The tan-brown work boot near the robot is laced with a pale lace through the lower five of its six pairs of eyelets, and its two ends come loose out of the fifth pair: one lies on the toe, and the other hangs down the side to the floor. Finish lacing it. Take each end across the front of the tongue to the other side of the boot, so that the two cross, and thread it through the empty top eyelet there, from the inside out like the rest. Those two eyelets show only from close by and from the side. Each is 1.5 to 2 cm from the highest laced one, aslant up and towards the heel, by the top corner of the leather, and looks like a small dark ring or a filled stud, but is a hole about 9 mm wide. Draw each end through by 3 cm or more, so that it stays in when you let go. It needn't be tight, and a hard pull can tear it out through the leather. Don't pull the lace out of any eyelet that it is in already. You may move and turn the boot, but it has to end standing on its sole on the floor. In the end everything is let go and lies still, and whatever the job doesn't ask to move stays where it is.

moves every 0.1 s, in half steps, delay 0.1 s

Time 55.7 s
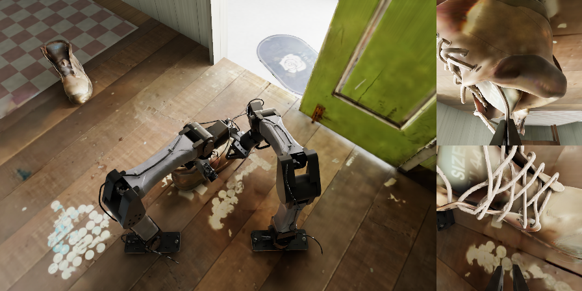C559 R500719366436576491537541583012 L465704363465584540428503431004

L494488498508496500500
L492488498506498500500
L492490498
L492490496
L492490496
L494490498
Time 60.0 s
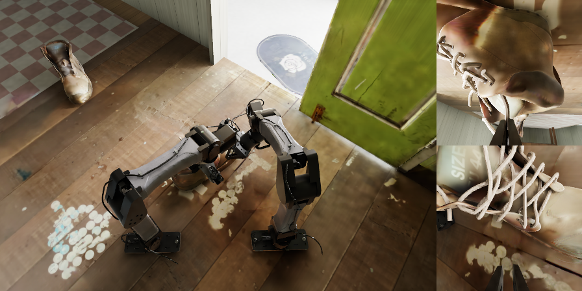C559 R500719366436576491537541583012 L469705360468587538429504430004

L520508503488506471500
L522508503490506469500
L522506503490506467500
L520506503490506465500
L518506501490506465500
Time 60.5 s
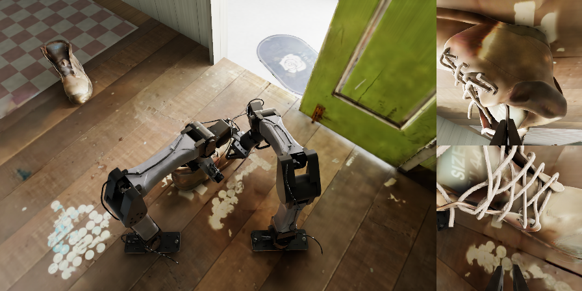C559 R500719366436576491537541583012 L471707361477592530430505429004

L518506499492506466500
L520508497492506468500
L524508497492506466500
L526506497492506466500
L526504497494506464500
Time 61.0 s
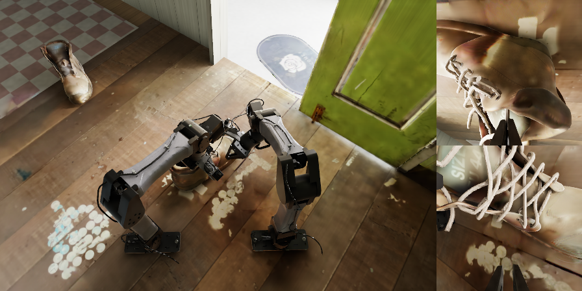C559 R500719366436576491537541583012 L471709360487596524431509428004

L528504498494506464500
L526500497498506470500
L524496499499506476500
L520494501501506480500
L516494501503506482500
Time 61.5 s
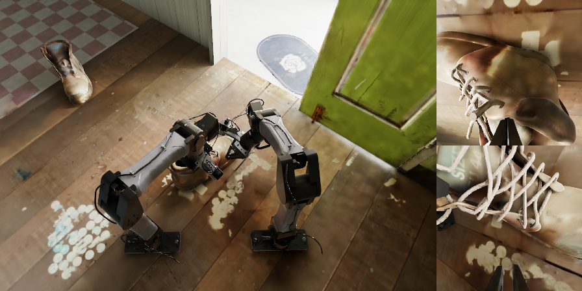C559 R500719366436576491537541583012 L473711360495598521432512428004

L516494503503506482500
L514494503503504482500
L514494503503504484500
L510496503503504490500
L506500502
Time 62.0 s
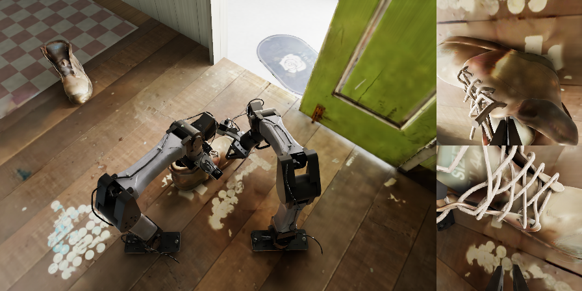C559 R500719366436576491537541583012 L474710360502598522431517430004

L502500500
hold
hold
hold
L498500500500498500514
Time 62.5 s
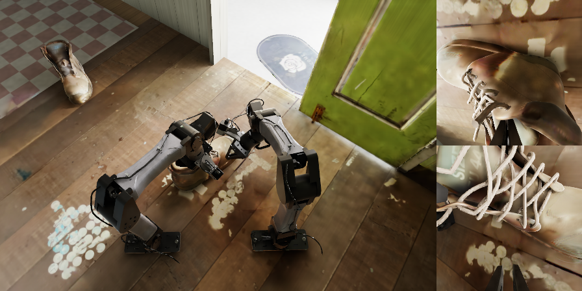C559 R500719366436576491537541583012 L475710360503598522431518430004

L498500500500498502509
hold
hold
hold
hold
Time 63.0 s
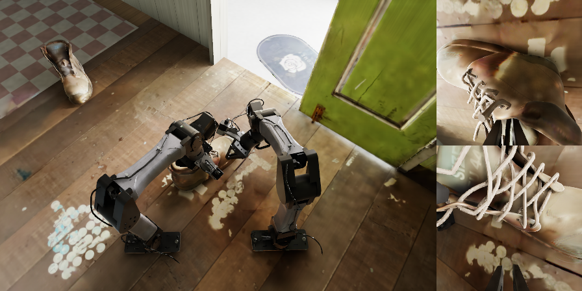C559 R500719366436576491537541583012 L475710360504598522431518430013

hold
L498488500
L496478498
L494464496
L488456491
L475450485498500502513
L463448480496500504513
L449440479496500504521
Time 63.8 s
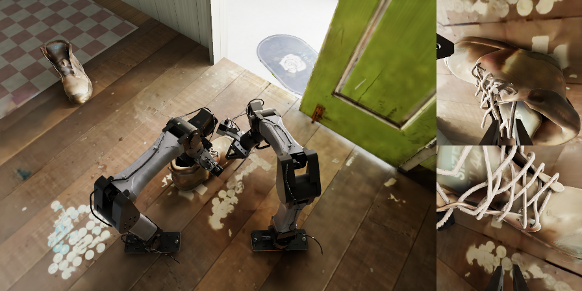C559 R500719366436576491537541583012 L474703361505597524432521430025

L443434477496502504514
L455454478494502506508
L471474476492504506500
L485494477490506505500
L489498481492506504500
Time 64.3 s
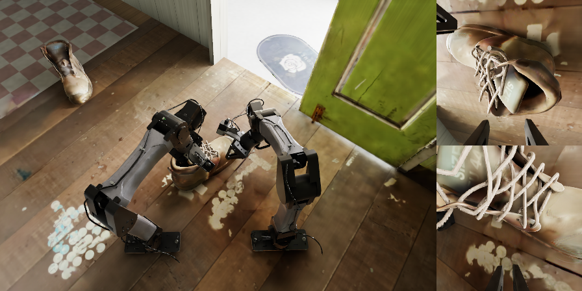C559 R500719366436576491537541583012 L468695360504597525433521429039

L491496485494504504500
L493496488494504502500
L495496490
L498498494
L500500496
